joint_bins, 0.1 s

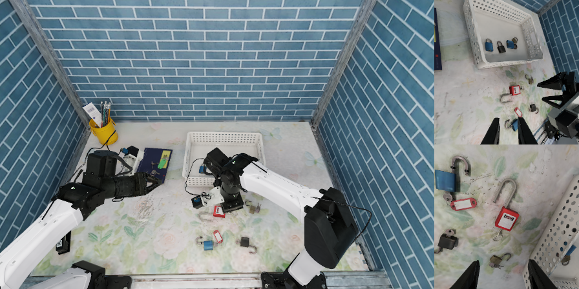R joints 41 92 73 -62 0 -65, 238 -92 127, 11 10 -99, 95 29 14, 58. L joints -18 61 47 -29 30 -28, 264 131 210, 46 -67 -59, -25 -73 64, 21. Camera -130 -51 868, 64 -2 -77, -1 -100 1

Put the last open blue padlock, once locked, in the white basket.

142 123 118 134 126 146 162 128 128 128 128 128 129 57
